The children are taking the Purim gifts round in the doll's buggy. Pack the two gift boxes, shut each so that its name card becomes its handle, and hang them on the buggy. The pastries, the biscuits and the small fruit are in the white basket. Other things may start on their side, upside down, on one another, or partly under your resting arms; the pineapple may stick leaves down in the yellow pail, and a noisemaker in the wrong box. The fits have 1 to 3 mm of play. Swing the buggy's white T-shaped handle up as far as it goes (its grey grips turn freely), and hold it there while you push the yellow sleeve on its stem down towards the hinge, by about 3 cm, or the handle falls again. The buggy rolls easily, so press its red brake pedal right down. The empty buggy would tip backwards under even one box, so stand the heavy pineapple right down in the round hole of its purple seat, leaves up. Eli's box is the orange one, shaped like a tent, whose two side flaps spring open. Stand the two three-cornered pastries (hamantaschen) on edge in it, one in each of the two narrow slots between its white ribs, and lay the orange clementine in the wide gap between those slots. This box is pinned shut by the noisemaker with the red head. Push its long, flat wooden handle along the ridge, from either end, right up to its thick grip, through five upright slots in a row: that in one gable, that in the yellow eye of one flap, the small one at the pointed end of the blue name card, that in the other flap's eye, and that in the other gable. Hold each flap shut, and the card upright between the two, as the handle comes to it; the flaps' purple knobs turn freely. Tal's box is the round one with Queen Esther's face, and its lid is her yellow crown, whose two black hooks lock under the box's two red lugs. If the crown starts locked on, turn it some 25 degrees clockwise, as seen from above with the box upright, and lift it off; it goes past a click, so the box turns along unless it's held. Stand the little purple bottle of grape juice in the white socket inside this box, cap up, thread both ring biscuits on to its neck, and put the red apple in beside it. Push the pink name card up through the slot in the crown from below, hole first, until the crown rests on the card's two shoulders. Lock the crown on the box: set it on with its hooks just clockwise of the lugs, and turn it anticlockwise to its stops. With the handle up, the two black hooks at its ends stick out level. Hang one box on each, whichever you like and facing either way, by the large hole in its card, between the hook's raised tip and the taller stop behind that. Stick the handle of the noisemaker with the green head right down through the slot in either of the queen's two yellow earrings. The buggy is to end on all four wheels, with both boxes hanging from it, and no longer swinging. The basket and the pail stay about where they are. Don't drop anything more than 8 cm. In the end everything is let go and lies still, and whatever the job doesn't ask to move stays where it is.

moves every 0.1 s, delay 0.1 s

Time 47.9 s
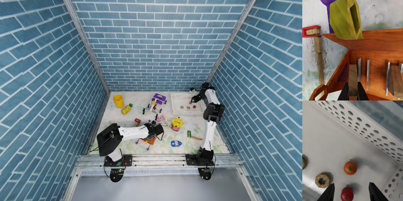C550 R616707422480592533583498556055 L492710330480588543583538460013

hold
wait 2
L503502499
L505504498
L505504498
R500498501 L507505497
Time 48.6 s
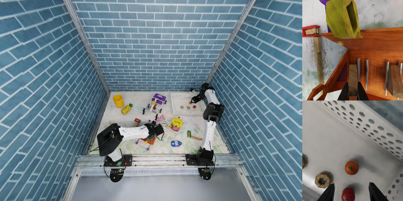C550 R616709422479593532583499556055 L493711330480588543583539460013

R500497502 L508504498
R500497502 L508503499
R500497502 L507502501
R500497502 L507500502501499497500
R500497502 L506500502501499497500
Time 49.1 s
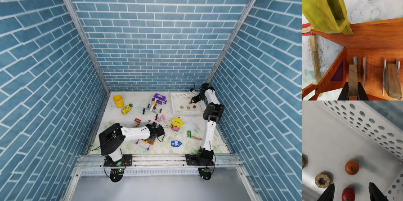C550 R615709422479593532583499556055 L493712329479588542583539460013

R500497502 L506500502
R500497502 L506500502
R500497502 L505500501
R500497502 L504500501
L503499501
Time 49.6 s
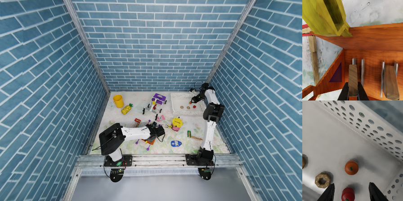C550 R616709422479593532583499556055 L494712329480588543584538461013

L502499501
L502499501
R499502499 L502499501
R499502499 L502499501
R499502499 L501499501
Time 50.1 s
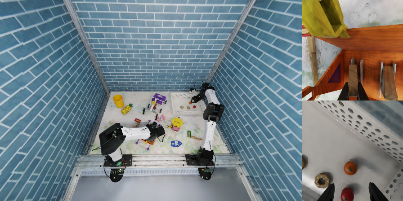C550 R616708422480592533583498556055 L495712329480588543584538461013

R499502499
R499502499
hold
hold
hold
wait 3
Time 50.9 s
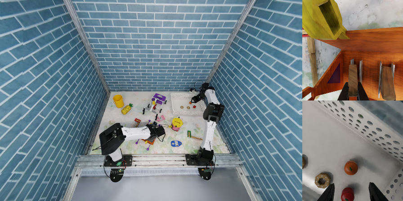C550 R616708422480592532583499556055 L495712329481588543584537461013

L502501499
L504502498
L505504497
L505506496
L502505498497500495500
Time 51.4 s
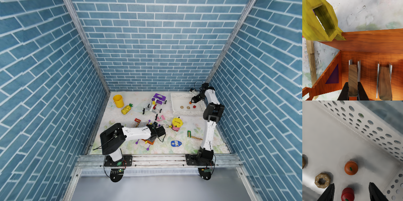C550 R616708422480592532583499556055 L496713329481588543584537461013

L500504500495499491500
L499504500493500485500
L498504500491501481500
L499504500490502479500
L499505500490503480500
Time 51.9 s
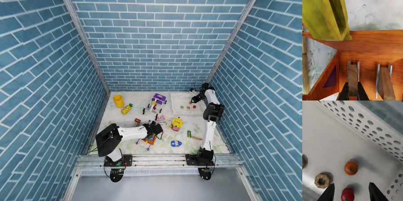C550 R616708422480592532583499556055 L495713329492592537589523461013

L500506499491504483500
L500506497492505486500
L502505496495505490500
L503503496497504494500
L503502497499504496500
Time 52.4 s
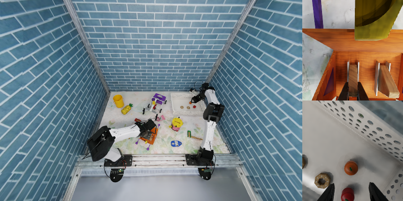C550 R616708422480592532583499556055 L494714330508596528592504460013

L502501498500503497500
L502501498500502497500
L502501498500502497500
L502501498499502497500
L502501499
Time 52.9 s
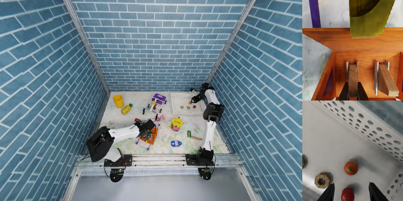C550 R616708422480592532583499556055 L494714330510595528591502459013

L502501499
L501501499
L501501499
hold
hold
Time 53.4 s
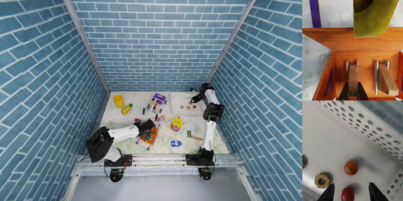C550 R616708422480592532583499556055 L494714330512595528591501458013

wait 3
L500501499500500500514
L500501499500500500509
R497507502 L500489499500500501505
R494515505500499500500 L498476502
R494519506 L497464503
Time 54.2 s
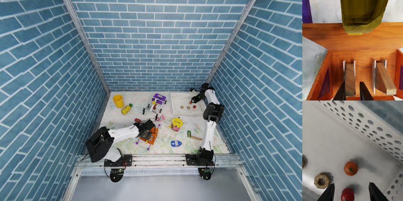C550 R616709422480592532583499556055 L495715328514596525590498457022

R494518508 L498457504503499501500
R494520507 L496460502502499502500
R494521506 L493469499501499504500
R496520504 L491479498500499505500
R496521503 L491482499500499504500
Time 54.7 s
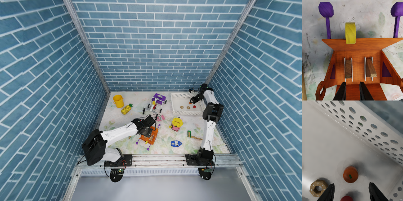C550 R615712424480592534582497557055 L496702330516595527590497457022

R496520502 L492482500501498503500
R496520502 L495480502502499502500
R496520502 L497480502502499502500
R496520502 L496481503502499502500
R496519502 L496482502502499502500
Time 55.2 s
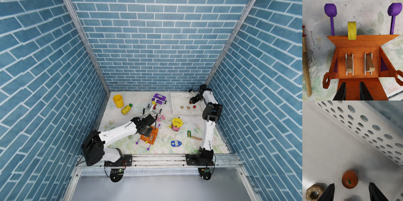C550 R614714425480592534582497557055 L495698329514596525590498457022

R496519502 L496482502502499502500
R496516501 L496484502502499502500
R496514501 L496486503503499502500
R496512501 L496489502503499502500
R496513500 L496490503503499502500
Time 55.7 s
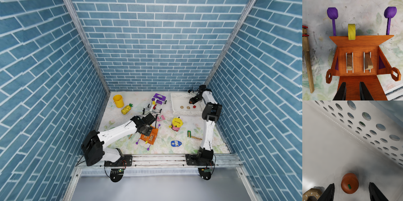C550 R614716426480592534582497557055 L495696329514596525590498457022

R497513500 L496490504503498501500
R497513500 L496490504503498501500
R497512499 L497491504503499501500
R498507500 L497494503503499501500
L497498503
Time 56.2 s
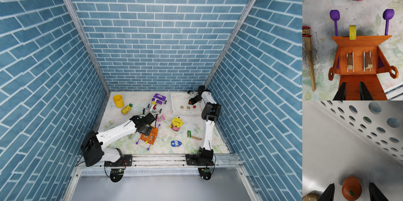C550 R613719425480592532582498557055 L495694329514596525590498457022

R500498501 L498500501
R501498501
R501498501
R501498501
R501498501
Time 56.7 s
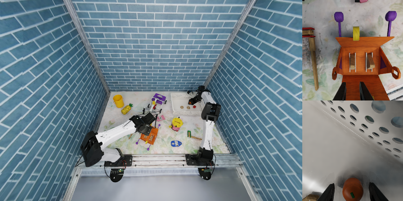C550 R613720425479593532583499556055 L494693329512595527591500458022

R500498501
R501498501
R501498501
R501498501
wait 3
R500500499500500500467
R500500499500500500467
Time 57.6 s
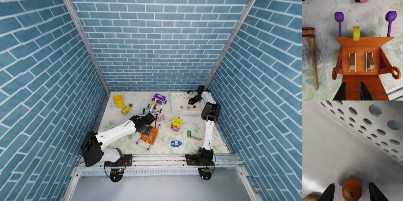C550 R613719426480592532583499556047 L494693329512595527591500458022

R500500499500500500482
R500500499500500500493
R500500499500500500493
R500500499500500500494
R500500499500500500504
R499500499500500500490
hold
R500500499500500500504
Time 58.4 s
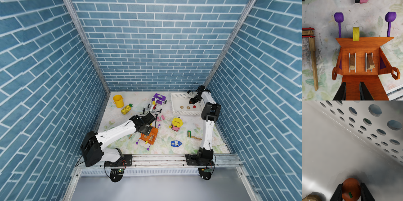C550 R613719426480592533583498556029 L494693329513595528591500458022

hold
hold
R499488499 L493493506498500502500
R499476499 L488485512496500503500
R494463493 L480478519494500504507
R489454489 L474476524493501504507
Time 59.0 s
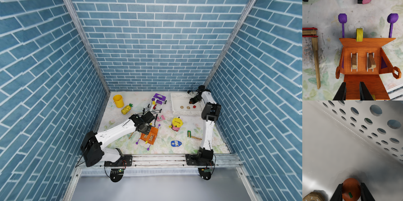C550 R613717425480592532583499556029 L493691332512596527591500459023

R483454482499499499500 L471480521492503506505
R476453477 L467493517492505506505
R471455474501499498500 L466503516493505505505
R469461470 L463510516493505504500
R479470483 L475509511495505503500
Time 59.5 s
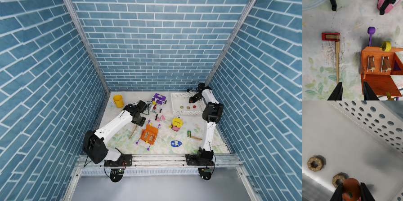C550 R605706417479594528581500558029 L481685343507597523593502463033

R481471487503501498500 L478515509495506502500
R480472486503501497500 L477521509495506501500
R475470478502500497500 L471528513495505501500
R480470484503500498500 L478523511496504501500
R479467485505500498500 L482523511496505500506
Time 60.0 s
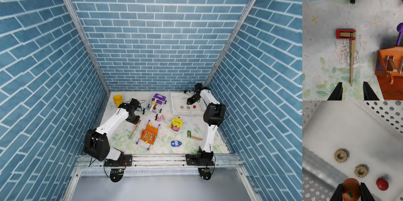C550 R596700407481595526580500560029 L469691347504598518593503463033

R480469482504501498500 L482524512497505499506
R475471475502501498500 L475530513496504499500
R481473484503501498500 L482524509497503499500
R479473483 L488519508497504499500
R479475478501501498500 L491515508498504499500
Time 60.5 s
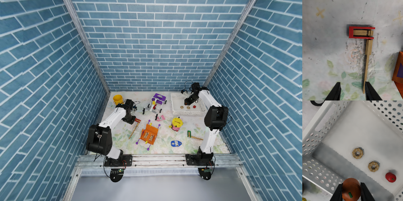C550 R586693400482594528579497561029 L460699351503599515593503462038

R474475472 L488517508498503499500
R479476479 L489515504497503499500
R479477478500501499500 L495511501497503498500
R478480475 L499506500498503498500
R474481469498501498500 L500505499498502498500
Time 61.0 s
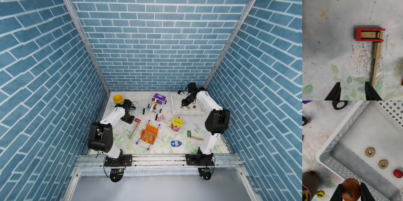C550 R577687392483595527578496562029 L457703354503599514592503461038

R479483475 L500505498498502499500
R478482477500500499500 L500505497497501499500
R478484475499501499500 L500505497497501499500
R474485470498500499500 L499504497
R479485476 L499502498
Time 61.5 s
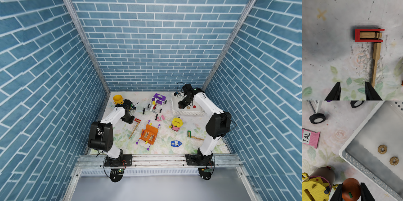C550 R567684382484596524577496564029 L457704354505599513591501459038

R478487476 L500501498
R477489475499501500500
R472490470498500500500
R477489477
R479491477499500501500
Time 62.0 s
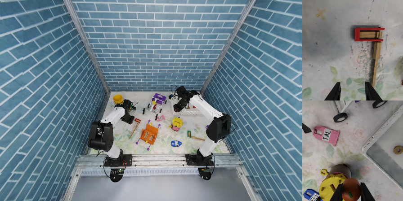C550 R555683372484596521574498568029 L457704354505599513591501459038

R477493476499500501500
R472494472498500501500
R477492479
R477493479499500501500
R477494478499500501500
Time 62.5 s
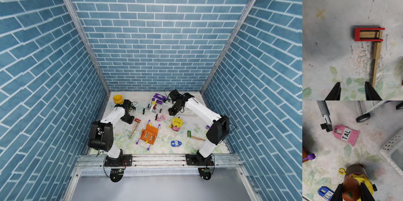C550 R544683363482597517571500571029 L457704354505599513591501459038

R471496473498499501500
R476495478
R477495480498500502500
R476497479498500502500
R470499475497499502500
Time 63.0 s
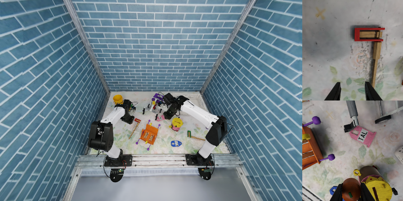C550 R534684355481597514568503573029 L457704354505599513591501459038

R475499479
R474501480497499501500
R472503481497500501500
R465504477496499501500
R471501483497499501500
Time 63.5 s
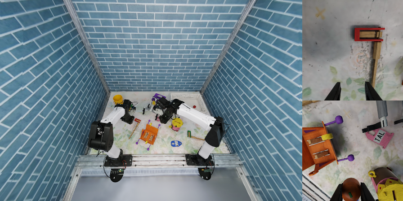C550 R524686345480598510565505576029 L457704354505599513591501459038

R470499484498500502500
R468498483498500503500
R463499478497499502500
R469499483498499502500
R470501483498499501500
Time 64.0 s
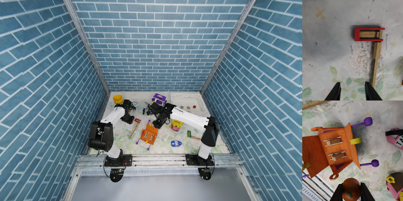C550 R513688336480598505562508578029 L457704354505599513591501459038

R470503482499499500500
R464505478499499499500
R470517483501500496500
R480524492503502494500
R489526503505505494500
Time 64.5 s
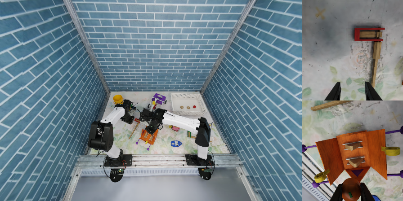C550 R501693326482598502558509581029 L457704354505599513591501459038

R492523507506505495500
R494516507506504496500
R495515505504503497500
R496514504503502498500
R498514504503502498500
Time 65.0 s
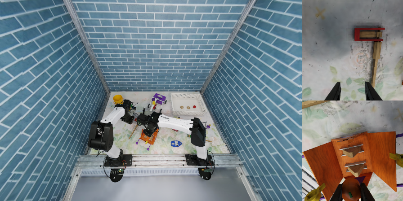C550 R499701327488599506561503579029 L457704354505599513591501459038

R498513504503501499500
R497512504
R496511504
R496510504
R496509503
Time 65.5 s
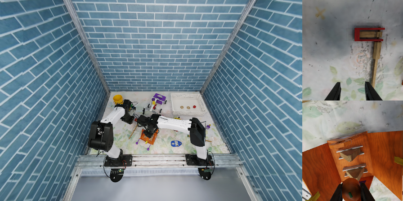C550 R500705327488599507562502578029 L457704354505599513591501459038

R497507503
R497505503
R498503503
R498503502
R499503502
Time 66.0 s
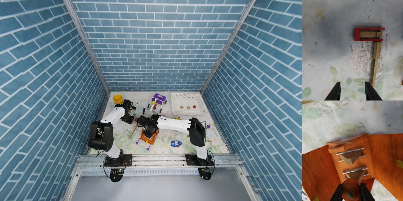C550 R499706327487599508562502578029 L457704354505599513591501459038

R499503502
R498500502
R498498502
R498497501
R497497501
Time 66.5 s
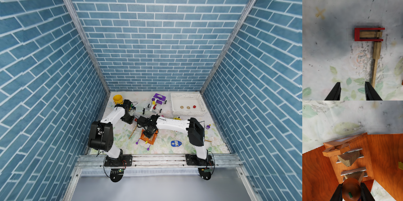C550 R500708328490599509562500578029 L457704354505599513591501459038

R498497500
R498498500
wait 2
R500506502500501499500
R499511504
R499514505
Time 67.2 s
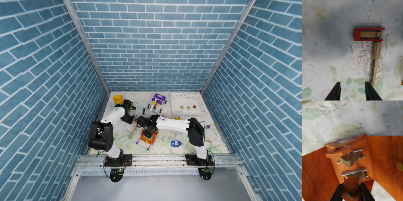C550 R499707328489599509562500578029 L457704354505599513591501459038

R499513505
R500511505500501500490
R502512504500500500504
R503514502
R505516501
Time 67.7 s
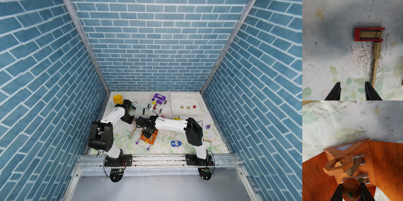C550 R497710329488599510562500578029 L457704354505599513591501459038

R505517501
R505514501
R504511501
R505508501
R505507500
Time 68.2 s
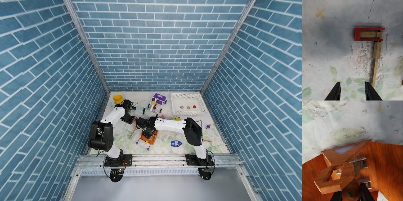C550 R497713329488599510562500578029 L457704354505599513591501459038

R506507500
R506507500
R505506500
R503504501
R502502501
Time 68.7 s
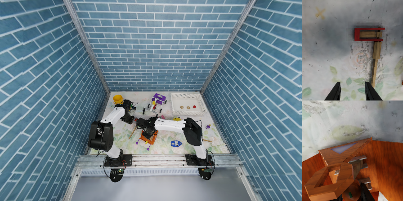C550 R498715328489599509562500578029 L457704354505599513591501459038

R502501502
hold
hold
hold
hold
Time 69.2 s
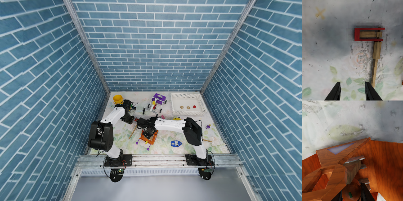C550 R498715329490599509562499578029 L457704354505599513591501459038

hold
R500500499500500500514
R500500499500500500505
R500488497
R501476495500500500495
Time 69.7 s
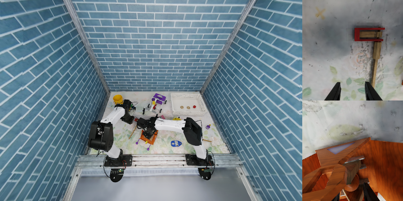C550 R498715329490599509562499578036 L457704354505599513591501459038

R501461495499501501500
R499448495499503502500
R500444495499504503500
R504446494497511503500
R508451494495518503500
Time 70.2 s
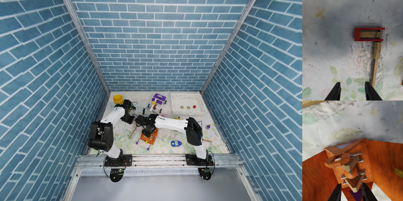C550 R497706330490599509564500577033 L457704354505599513591501459038

R512457496493523503500
R516462498492526503500
R520464502492528502500 L510499500
R520464503492528503500 L520499500
R519464503492527503500 L532505500500501500500
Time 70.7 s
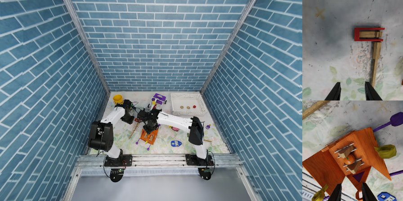C550 R501696330491600504581505559033 L458704353505599512591501459038

R520465502492527503500 L539511501
R515469500494520503500 L529509504
R516471500494520503500 L521511506503496499500
R517471501493522502500 L516513507503495499500
R519472505492525502500 L511511506503496500500
